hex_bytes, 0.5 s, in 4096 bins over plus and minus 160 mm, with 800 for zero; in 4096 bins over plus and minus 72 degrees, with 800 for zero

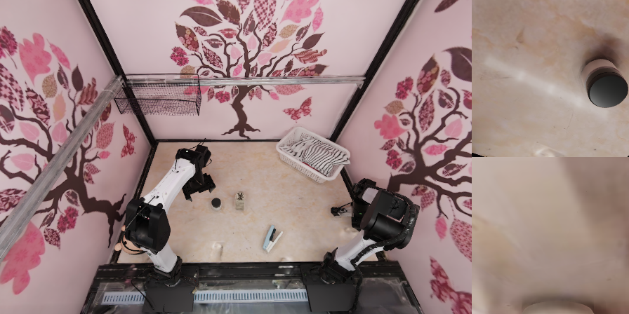R 579 880 329, 36 92 -14, 33 1 94, 70. L -153 739 398, -1 100 -1, 88 1 47, 83. Camera 897, 0 77 63, 100 0 0

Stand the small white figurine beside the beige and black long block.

7FE7FC7FA8008008003FF8008008008008008001AC
